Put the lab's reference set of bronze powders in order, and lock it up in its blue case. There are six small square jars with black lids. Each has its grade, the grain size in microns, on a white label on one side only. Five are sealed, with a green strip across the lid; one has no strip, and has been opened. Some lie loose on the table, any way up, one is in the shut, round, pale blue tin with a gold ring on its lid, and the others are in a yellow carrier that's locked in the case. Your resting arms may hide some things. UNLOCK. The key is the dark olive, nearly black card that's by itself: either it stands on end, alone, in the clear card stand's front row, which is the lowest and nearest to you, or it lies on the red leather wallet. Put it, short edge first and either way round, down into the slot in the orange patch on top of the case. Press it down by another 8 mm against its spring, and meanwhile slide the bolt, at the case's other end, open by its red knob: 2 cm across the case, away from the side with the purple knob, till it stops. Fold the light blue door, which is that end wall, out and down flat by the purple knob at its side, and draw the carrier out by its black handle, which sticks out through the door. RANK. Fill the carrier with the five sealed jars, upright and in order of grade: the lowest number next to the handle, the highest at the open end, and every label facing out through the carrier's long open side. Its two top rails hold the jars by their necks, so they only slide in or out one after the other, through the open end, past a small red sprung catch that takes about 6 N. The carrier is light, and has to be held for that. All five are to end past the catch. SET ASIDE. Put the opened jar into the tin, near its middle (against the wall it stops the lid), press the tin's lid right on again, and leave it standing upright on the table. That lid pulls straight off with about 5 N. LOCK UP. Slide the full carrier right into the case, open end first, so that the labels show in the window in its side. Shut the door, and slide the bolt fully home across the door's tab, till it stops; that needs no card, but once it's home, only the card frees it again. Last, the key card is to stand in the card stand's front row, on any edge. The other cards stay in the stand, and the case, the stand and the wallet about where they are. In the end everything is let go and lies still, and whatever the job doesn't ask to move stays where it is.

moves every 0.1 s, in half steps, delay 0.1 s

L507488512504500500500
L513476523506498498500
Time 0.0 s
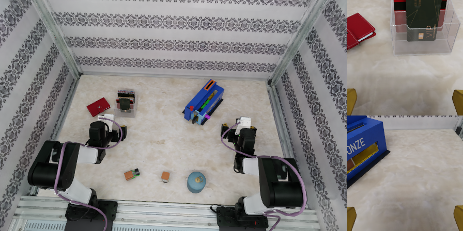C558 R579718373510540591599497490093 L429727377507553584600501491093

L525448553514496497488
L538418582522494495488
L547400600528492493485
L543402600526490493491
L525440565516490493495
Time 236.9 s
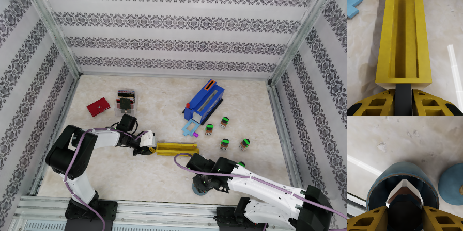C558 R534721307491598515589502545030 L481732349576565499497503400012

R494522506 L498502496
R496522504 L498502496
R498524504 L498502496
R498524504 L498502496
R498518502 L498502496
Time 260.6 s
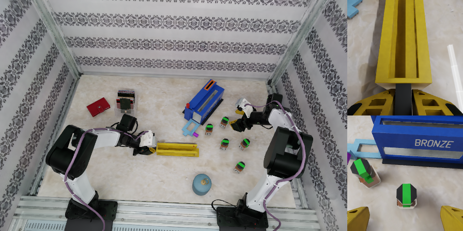C558 R572713382434564541553500585067 L481732349576565499497503400012

R487556513 L498502496
R491548512 L498502496
R491544514 L498502496
R491542511 L498502496
R492540508 L498502496
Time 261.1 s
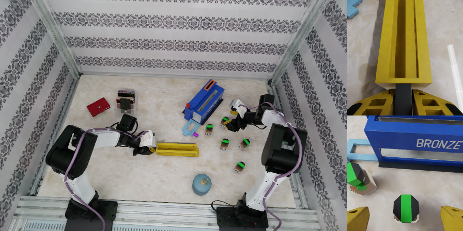C558 R568719385434563540553501585067 L481732349576565499497503400012

R494536506 L498502496
R494536506 L498502496
R492536504 L498502496
R492538502 L498502496
R496534500 L498502496
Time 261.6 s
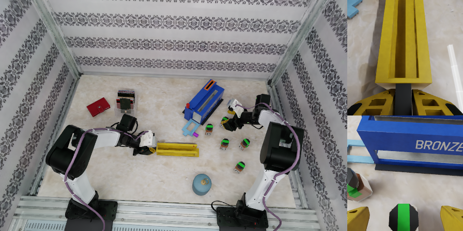C558 R566722387434563541553500585067 L481732349576565499497503400012

R500530498 L498502496
R504526498 L498502496
R504526496 L498502496
R504526496 L498502496
R504526494 L498502496
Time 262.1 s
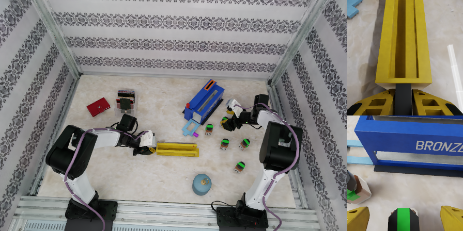C558 R565722387434563541553500585067 L481732349576565499497503400012

R504524496 L498502496
R502514498 L498502496
R502504502 L498502496
L498502496
L498502496
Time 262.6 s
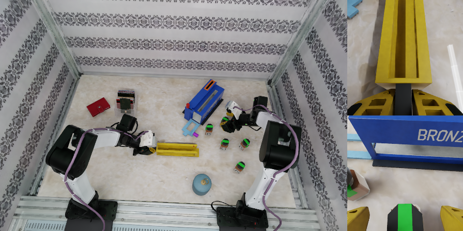C558 R566726386435565540554501584067 L481732349576565499497503400012

L498502496
L498502496
R500498498500498500460 L498502496
R500498498500500500460 L498502496
R500498498500500500460 L498502496
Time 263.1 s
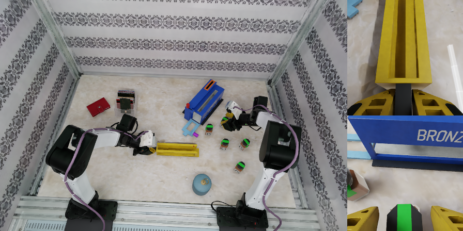C558 R566726387435565541554501584039 L481732349576565499497503400012

R500500498500498500471 L498502496
R500498498500498500472 L498502496
R500498498500500500472 L498502496
R500486498 L498502496
R500472498 L498502496
R495444484500496500490 L498502496
R491412472502492500490 L498502496
